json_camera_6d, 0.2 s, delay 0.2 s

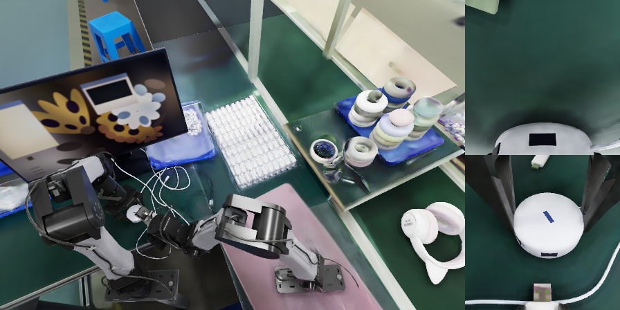R -269 236 833, -71 -2 70, 49 -72 48, 23. L -338 198 858, 28 66 69, 50 -72 48, 60. Camera 834, -1 -57 -82
{"right": {"position": [-0.269, 0.236, 0.833], "rotation": [-0.499, -0.689, -0.526, 0.493, -0.724, 0.482], "gripper": 0.023}, "left": {"position": [-0.338, 0.198, 0.858], "rotation": [-0.819, -0.210, 0.533, 0.500, -0.718, 0.484], "gripper": 0.060}}

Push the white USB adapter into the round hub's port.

{"right": {"position": [-0.280, 0.227, 0.837], "rotation": [-0.501, -0.690, -0.522, 0.496, -0.723, 0.481], "gripper": 0.000}, "left": {"position": [-0.338, 0.198, 0.857], "rotation": [-0.819, -0.210, 0.534, 0.500, -0.718, 0.485], "gripper": 0.020}}
